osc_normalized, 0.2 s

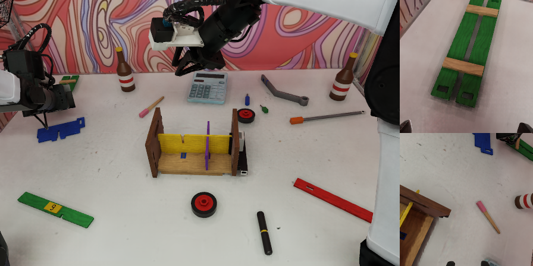R 371 19 226, 17 68 -71, 83 29 47, 19. L 487 402 63, 75 29 -59, 35 -94 -2, 83. Camera -127 -34 495, 74 2 -68, 0 -100 -3

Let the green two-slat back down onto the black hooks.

[0.007, 0.024, 0.002, -0.009, -0.024, 0.003, 0.61, 0.018, 0.026, -0.022, 0.006, -0.006, 0.005, -0.76]
